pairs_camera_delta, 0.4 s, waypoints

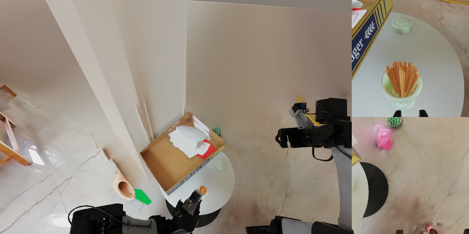R 432 79 664, 3 16 99, 100 -7 -2, 95. L 94 361 763, 60 -26 76, 76 48 -44, 18. Camera 894, -3 -64 -77

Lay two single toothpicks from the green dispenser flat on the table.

L: position x=-4 y=-2 z=+2 rotation rx=+1.1 ry=+0.2 rz=+0.1 grip=-1
